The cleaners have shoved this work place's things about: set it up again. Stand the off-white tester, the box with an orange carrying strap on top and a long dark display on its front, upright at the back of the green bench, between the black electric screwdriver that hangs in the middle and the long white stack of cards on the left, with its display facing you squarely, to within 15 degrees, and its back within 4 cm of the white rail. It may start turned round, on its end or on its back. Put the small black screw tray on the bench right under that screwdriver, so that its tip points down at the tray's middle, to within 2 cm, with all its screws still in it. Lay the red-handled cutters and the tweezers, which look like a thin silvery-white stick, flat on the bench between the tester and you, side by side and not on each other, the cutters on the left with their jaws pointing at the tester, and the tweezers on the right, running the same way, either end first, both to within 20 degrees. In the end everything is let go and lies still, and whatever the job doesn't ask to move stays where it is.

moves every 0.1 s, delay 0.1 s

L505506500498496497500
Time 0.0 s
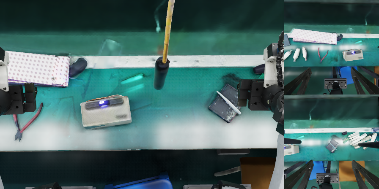C575 R567690307500587549600500500094 L416688304499588548600499503093

L510513499495492494500
L513518498492487491500
L513520497490483489500
L513521497488480487500
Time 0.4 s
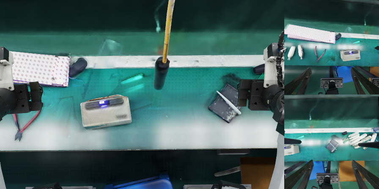C575 R567690307500587549600500500094 L420691305503590544599492511093

L514524496486478486500
L516526494485477485500
L518527492484477485500
L520527491484476485500
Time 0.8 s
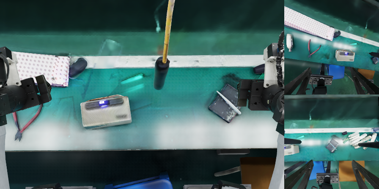C575 R567690307500587549600500500094 L424698305506593535593482532093

L521527492484476484500
L522527492484476484500
L523527493484477483500
L524527494485477483500
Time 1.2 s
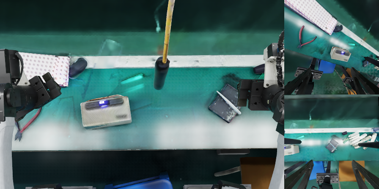C575 R567690307500587549600500500094 L430706304514596524581475553093

L525526495486477483500
L525526495486477484500
L526526496486477484500
L525526496485477484500
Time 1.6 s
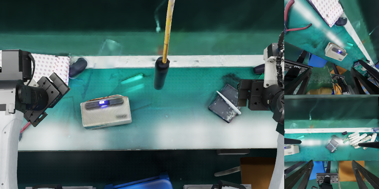C575 R567690307500587549600500500094 L436715303524596517564472572093

L525526497485477483500
L525526497485477483500
L526525496485477483500
L526524496485477483500
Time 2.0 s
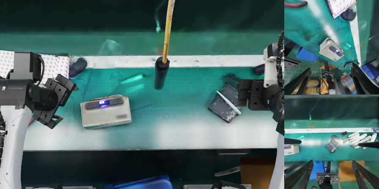C575 R567690307500587549600500500094 L443723304535593512542473586093

L525524497485478483500
L524523497485478483500
L523523497484478483500
L522521497484478483500
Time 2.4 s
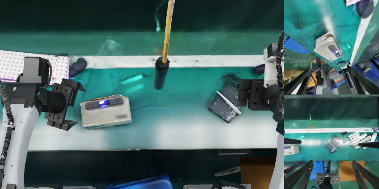C575 R567690307500587549600500500094 L449731303546588510520479596093

L520519498485479484500
L516513498488484487500
L514511498489486488500
L513510497490487489500
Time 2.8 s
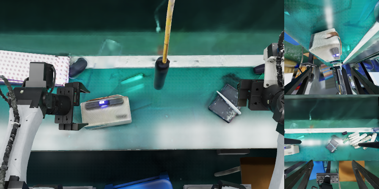C575 R567690307500587549600500500094 L452737304555583511501487599093

L512511495489488490500
L510510494490491491500
L509509495491493492500
L508509494492494493500
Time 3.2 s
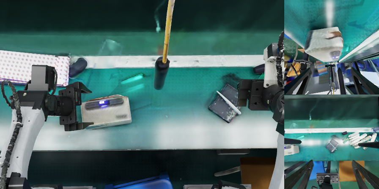C575 R567690307500587549600500500094 L455740305559579513490492599093

L507510493492494494500
L507509493492495494500
L506506493493496495500
L505504493494498496500
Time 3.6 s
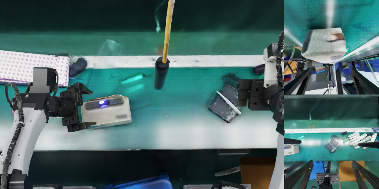C575 R567690307500587549600500500094 L455742305561578513485494599093

L504503492494499497500
L504503491494499497500
L504503491494499497500
L504503491494499497500
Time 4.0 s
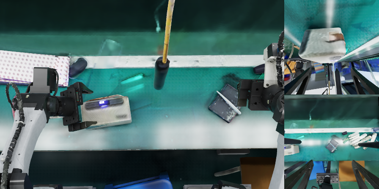C575 R567690307500587549600500500094 L456742305562577514484495599093

L503502491495500497500
L503501493496500498500
L502501494497500499500
L501501496
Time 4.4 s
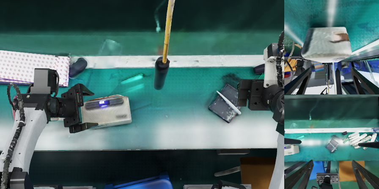C575 R567690307500587549600500500094 L457743303564576512484498599093

L500501498
hold
hold
hold
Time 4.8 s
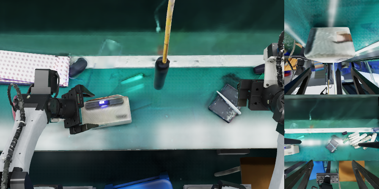C575 R567690307500587549600500500094 L457743303564576510484500599093

hold
L503506499500501500500
L506511498
L506511499
L505510502
L503508506503500500500
L503509506503500500500
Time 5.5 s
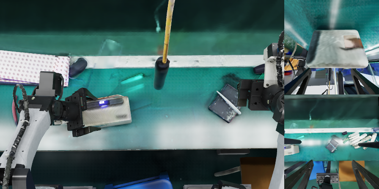C575 R567690307500587549600500500094 L459747301564576508485502599093

L502509506
L502510505
L502509504
L501508504
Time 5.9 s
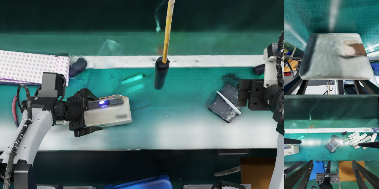C575 R567690307500587549600500500094 L459750301564576508486502599093

L501505504
L500503504
L500501504
L500501504
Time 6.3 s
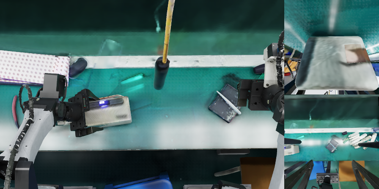C575 R567690307500587549600500500094 L460751302565576508486501599093

L500501504
L500501504
L500501503
L499501502
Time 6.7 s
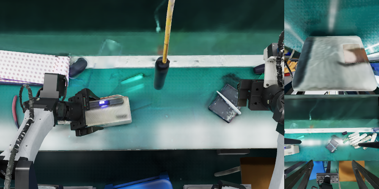C575 R567690307500587549600500500094 L460751302565576509485500599093

hold
hold
hold
L499500500500500501460
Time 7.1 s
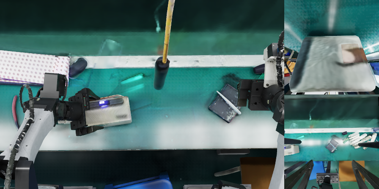C575 R567690307500587549600500500094 L460751302565576510485500599093

L499500500500500501460
L499500499499500501460
L499500499499500501460
L499500499499500501460
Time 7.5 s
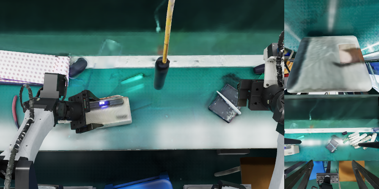C575 R567690307500587549600500500094 L460751303564576510485499599079

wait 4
L500491499
L501481499500501499490
L500472499501502500490
L501464500504503500490
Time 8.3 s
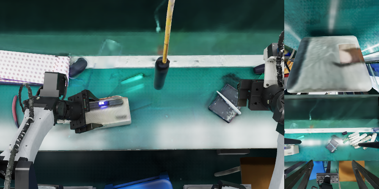C575 R567690307500587549600500500094 L459750302562578507485503599079

L502462502509506501490
L503462505513509501490
L505463507517512501490
L505465509519514502490
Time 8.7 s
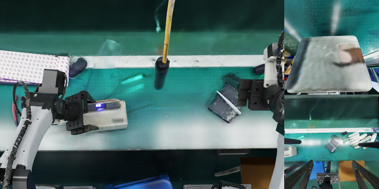C575 R567690307500587549600500500094 L457746300555583504490502599079

L504466509521515503490
L502466510523517503490
L501466511524518504490
L500465512525519505490
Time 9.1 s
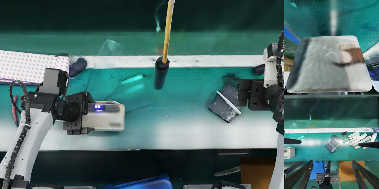C575 R567690307500587549600500500094 L455742298547588505505492600079

L499465512526520507490
L499466513527521507490
L497467513527521508490
L497467514527521508490
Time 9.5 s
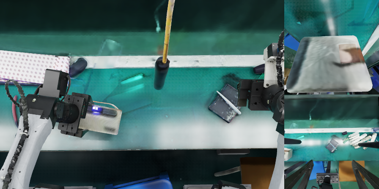C575 R567690307500587549600500500094 L452738297537593508525482595079

L496468515528521508490
L496467516528521508490
L496468516529521508490
L495470516529521509490
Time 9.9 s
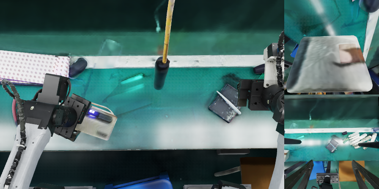C575 R567690307500587549600500500094 L449735296527595515545474586079

L495472516528522510490
L494475515527521510490
L493478515527521511490
L493479515528521511490
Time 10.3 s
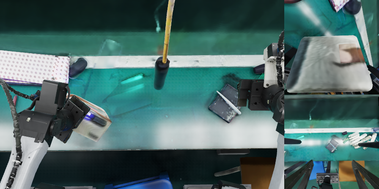C575 R567690307500587549600500500094 L446732294519595524563470571079

L494478518529522511490
L494476522530522511490
L494475525531522510490
L494475525532521511490
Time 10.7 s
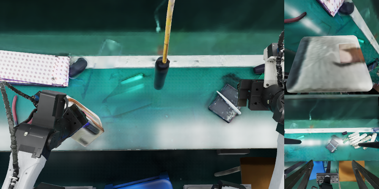C575 R567690307500587549600500500094 L442732292512594531580472553079

L494475526533521511490
L494475527534521511490
L494474529534521511490
L494473530534521511490
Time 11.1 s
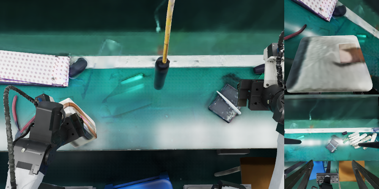C575 R567690307500587549600500500094 L439734289509591541592476532079

L494472532535520511490
L495471533535520511490
L497470533535519510490
L498468534535518509490
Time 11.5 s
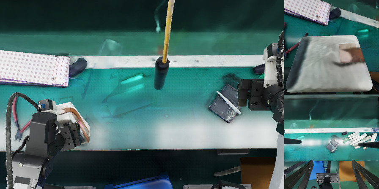C575 R567690307500587549600500500094 L436736288507586550598484512079

L500467534534517508490
L501468533532517508490
L502470531531516507490
L502471530530515507490
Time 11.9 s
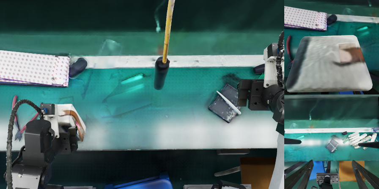C575 R567690307500587549600500500094 L434738289507580560600493498079

L503477529527512505490
L504481528524510503490
L505481526522508501490
L505482524520506500490
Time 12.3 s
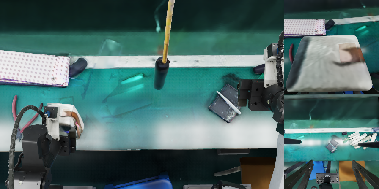C575 R567690307500587549600500500094 L433739291508574567599499489079

L506484522517505499490
L506486520515504498490
L506488518514504498490
L505491516513503498490
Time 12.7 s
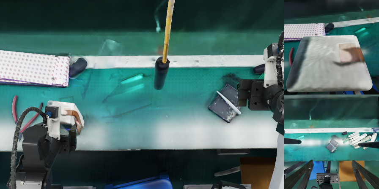C575 R567690307500587549600500500094 L434739293509571570599500488079

L505493515512503499490
L504494513511503499490
L504494511509503499490
L503493510508503499490
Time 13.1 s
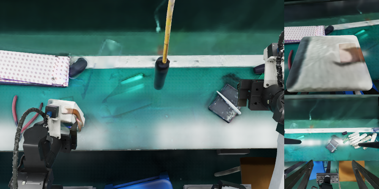C575 R567690307500587549600500500094 L434740294509568573599500487079

L503493509508503499490
L503493509508503499490
L503493509508503499490
L503493508507502499490
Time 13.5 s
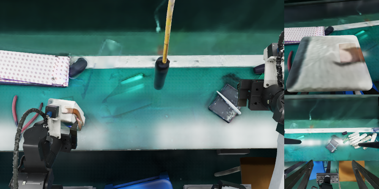C575 R567690307500587549600500500094 L434740295510566574599500487079

L503492506505502500490
L502492505504501500490
L502492505504501500490
L501492505504501500490
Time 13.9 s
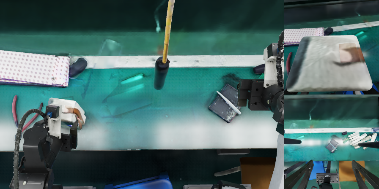C575 R567690307500587549600500500094 L434740295511565575599500486079

L501492505504501500490
L501493504504500500490
L501493504503500500490
L500493504503500500490
